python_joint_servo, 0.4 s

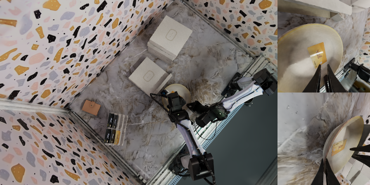R joints 76 100 62 -38 33 -25, 173 9 60, 59 6 -81, 80 10 59, 5. L joints -37 93 60 -30 22 -38, 259 28 89, 11 -55 -83, -12 -84 54, 16. Camera 367 282 1164, 10 -13 -99, -79 -62 0
right.servo_j([1.330, 1.752, 1.081, -0.662, 0.570, -0.437])
right.gripper.move(0.005)
left.servo_j([-0.638, 1.630, 1.044, -0.515, 0.379, -0.659])
left.gripper.move(0.016)

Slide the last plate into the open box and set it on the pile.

right.gripper.move(0.000)
left.servo_j([-0.595, 1.529, 1.135, -0.726, 0.397, -0.620])
